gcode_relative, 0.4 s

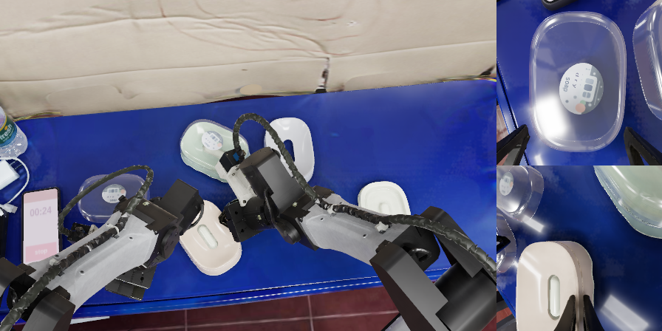R 262 3 36, 21 59 -78, 44 -77 -46, 9. L 205 179 29, 12 39 -91, 95 -33 -1, 92. Camera -27 -8 932, 40 -4 -92, -10 -100 0

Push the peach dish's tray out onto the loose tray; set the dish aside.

T1 G91 G1 X0.4 Y1.9 Z3.9 A1.2 B-0.5 C0.3 S3.0
T2 G91 G1 X-1.4 Y-4.7 Z11.4 A0.0 B0.0 C0.0 S93.2
